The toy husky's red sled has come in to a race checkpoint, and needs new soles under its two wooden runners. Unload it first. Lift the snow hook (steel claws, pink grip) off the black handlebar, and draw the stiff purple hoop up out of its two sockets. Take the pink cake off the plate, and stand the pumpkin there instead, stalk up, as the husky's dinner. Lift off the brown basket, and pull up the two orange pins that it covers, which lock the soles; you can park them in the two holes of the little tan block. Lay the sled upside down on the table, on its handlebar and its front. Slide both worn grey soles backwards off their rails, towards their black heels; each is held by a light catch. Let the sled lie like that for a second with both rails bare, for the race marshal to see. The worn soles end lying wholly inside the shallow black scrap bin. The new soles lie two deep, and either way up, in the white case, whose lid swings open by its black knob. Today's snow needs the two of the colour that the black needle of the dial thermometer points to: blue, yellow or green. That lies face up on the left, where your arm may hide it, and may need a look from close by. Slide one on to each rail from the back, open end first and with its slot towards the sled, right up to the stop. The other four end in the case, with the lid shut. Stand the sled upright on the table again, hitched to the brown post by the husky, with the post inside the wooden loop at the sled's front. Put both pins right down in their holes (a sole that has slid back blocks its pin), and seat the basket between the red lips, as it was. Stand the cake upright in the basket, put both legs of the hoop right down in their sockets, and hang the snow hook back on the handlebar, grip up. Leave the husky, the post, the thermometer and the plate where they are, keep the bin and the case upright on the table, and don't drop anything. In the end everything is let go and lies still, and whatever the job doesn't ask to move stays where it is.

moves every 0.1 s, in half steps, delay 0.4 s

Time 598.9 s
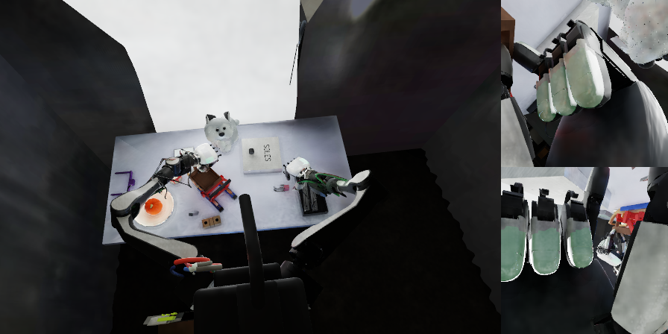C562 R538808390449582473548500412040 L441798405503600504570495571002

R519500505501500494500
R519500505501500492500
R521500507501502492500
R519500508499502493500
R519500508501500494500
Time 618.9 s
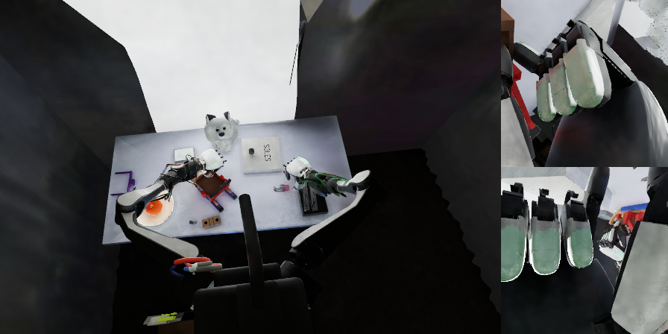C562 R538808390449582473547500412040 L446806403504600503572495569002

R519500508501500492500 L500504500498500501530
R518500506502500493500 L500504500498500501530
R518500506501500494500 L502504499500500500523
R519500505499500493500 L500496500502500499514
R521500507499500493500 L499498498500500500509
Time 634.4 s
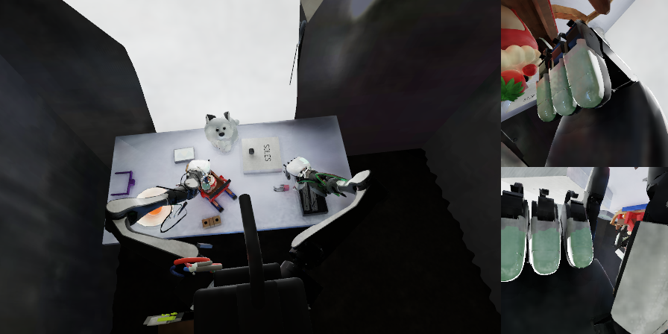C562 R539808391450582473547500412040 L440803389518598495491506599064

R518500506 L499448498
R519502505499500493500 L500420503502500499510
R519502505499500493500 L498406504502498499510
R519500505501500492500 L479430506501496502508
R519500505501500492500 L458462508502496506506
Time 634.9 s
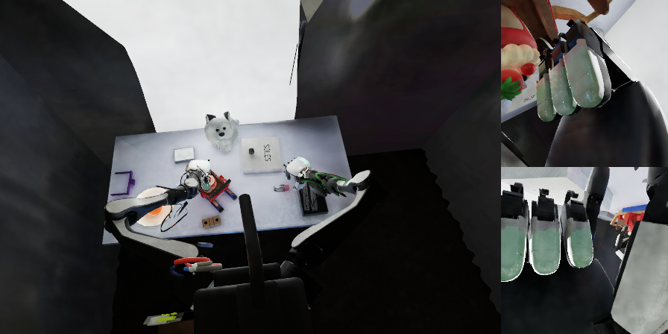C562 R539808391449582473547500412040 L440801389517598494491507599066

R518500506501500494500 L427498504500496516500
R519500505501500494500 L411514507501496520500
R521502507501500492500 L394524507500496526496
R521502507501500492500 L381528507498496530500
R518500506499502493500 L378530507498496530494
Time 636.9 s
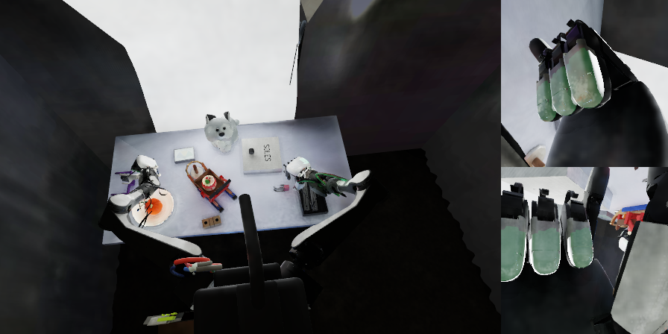C562 R539808391450582474547501412040 L359806395448585491485501599055

R521500507502500493500
R518500506501500492500
R519502505499502493500
R518500506499502493500
R518500506499500493500
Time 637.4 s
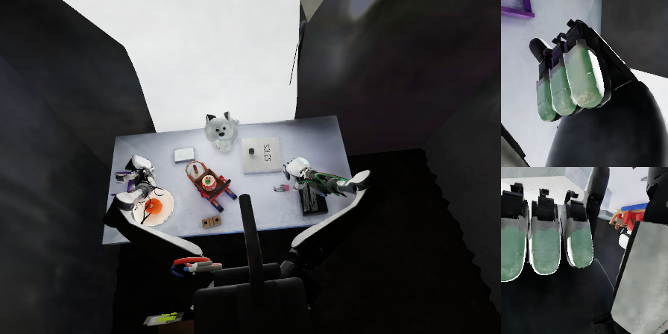C562 R538808390449582473548500412040 L350809397441580490484500599055

R521500507502500493500
R519500508502500493500
R518500506501500494500
R519502505499500493500
R519502505501502492500
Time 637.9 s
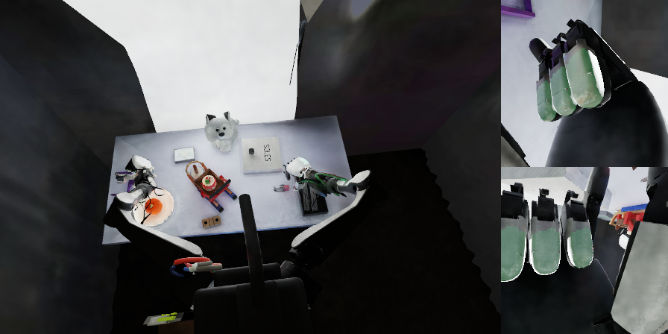C562 R538808390450582473547500412040 L350809397441580490484500599055

R519500505501502492500
R518500506501502494500
R518500506501500494500
R518500506499500493500
R519500505499500493500
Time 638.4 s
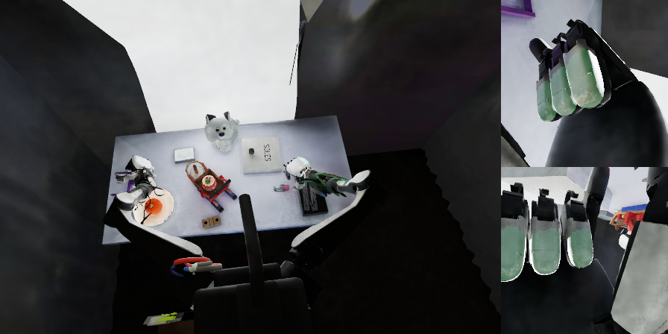C562 R539808391450582474547501412040 L350809397441580490484500599055

R519500505499500493500
R519500505501500492500
R519500505502500493500
R518500506501500494500
R519500508499502493500
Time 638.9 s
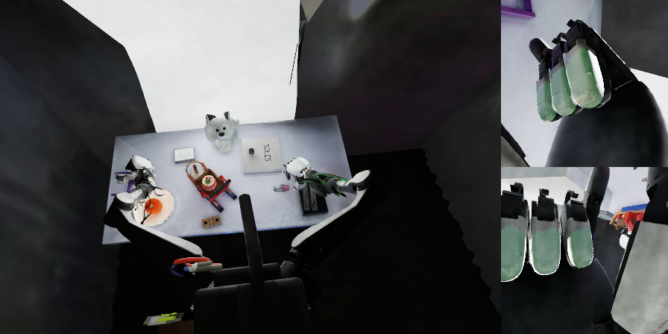C562 R538808391449582473547500412040 L350809397441580490484500599055

R521502507499502493500
R519502505499500493500
R518500506502500493500
R518500506502500493500
R519500505499500493500
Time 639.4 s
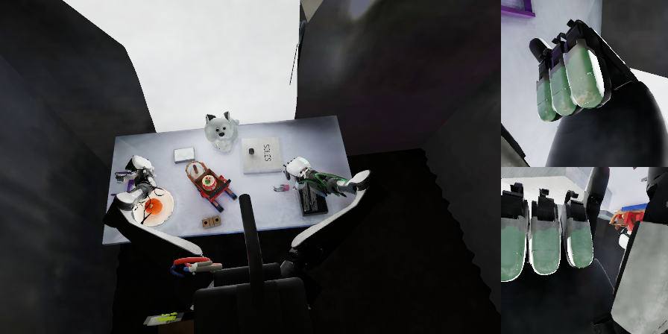C562 R538808391450582473547500412040 L350809397441580490484500599055

R519500505499500493500
R519500508501500492500
R519500508502502493500
R519500505501502494500
R519500505501500494500
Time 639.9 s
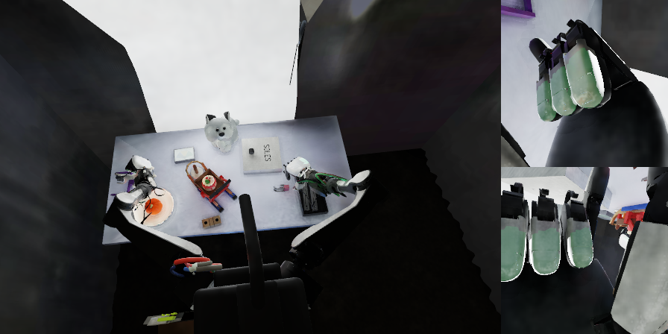C562 R538808390449582473548500412040 L350809397441580490484500599055

R519502505499500493500
R519502505499500493500
R518500506499500493500
R518500506501500492500
R521500507501502492500
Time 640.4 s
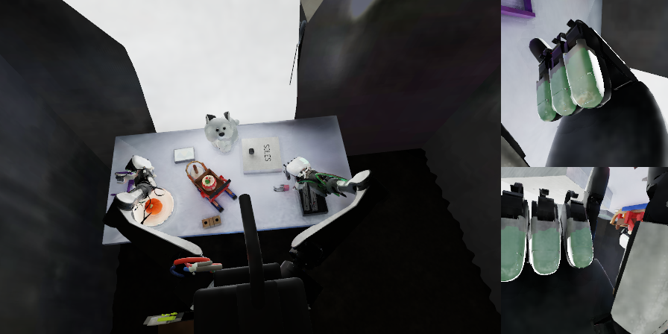C562 R538808391449582473547500412040 L350809397441580490484500599055

R518500506501502494500
R518500506501500494500
R519502505501500492500
R521500507501500492500
R518500506501500494500
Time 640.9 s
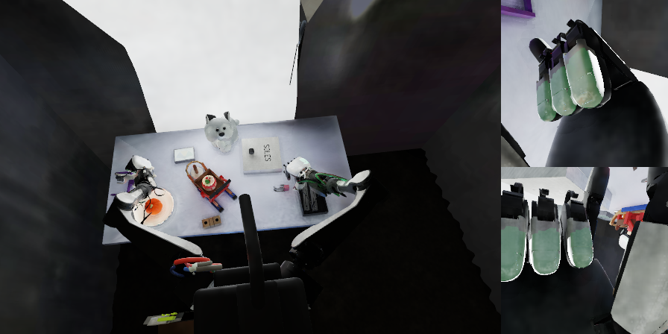C562 R539808391450582473547500412040 L350809397441580490484500599055

R519500508501500494500
R519500505499500493500
R519500505499502493500
R518500506501502492500
R519502505501500492500
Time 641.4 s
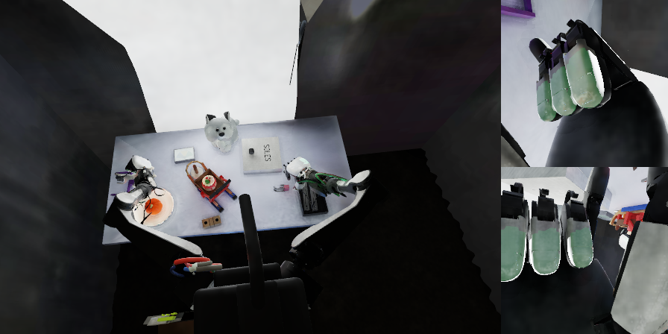C562 R539808391450582473547500412040 L350809397441580490484500599055

R519500505501500494500
R518500506
R519500508501500494500
R519502505499500493500
R519502505501500492500
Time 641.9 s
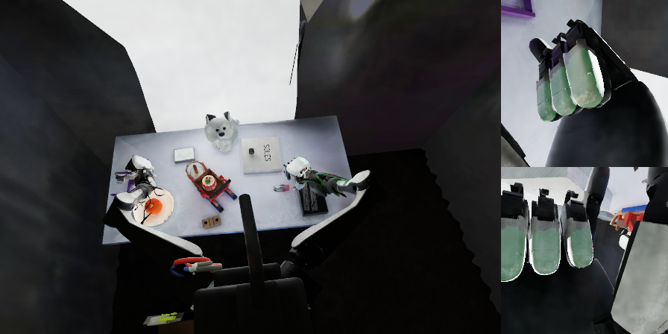C562 R539808391450582473547500412040 L350809397441580490484500599055

R521502507501502492500
R518500506499502493500
R518500506499500493500
R519500505501500492500
R518500506502500493500
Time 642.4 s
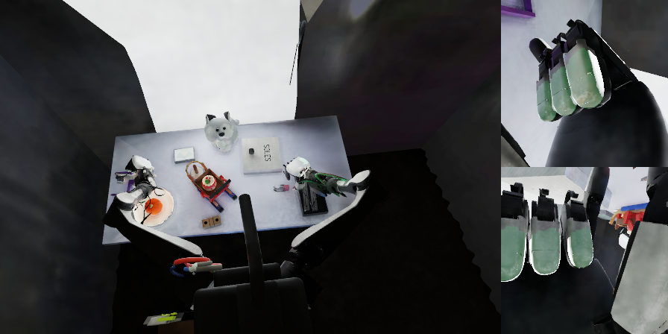C562 R538808390449582473548500412040 L350809397441580490484500599055

R518500506
R518500506501500494500
R518500506501500494500
R519500505499500493500
R519500505499502493500
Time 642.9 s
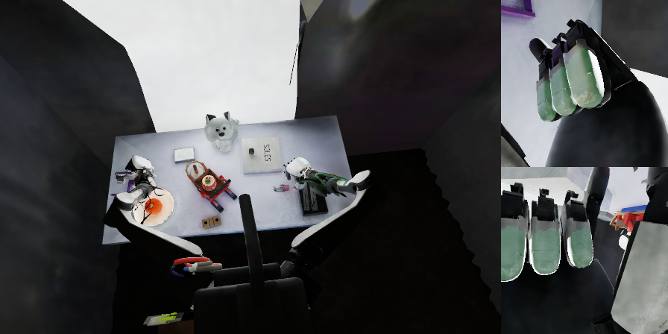C562 R539808391450583473547500412040 L350809397441580490484500599055

R521500507501502492500
R521500507501500492500
R519502505499500493500
R519502505501500494500
R519500505501502494500
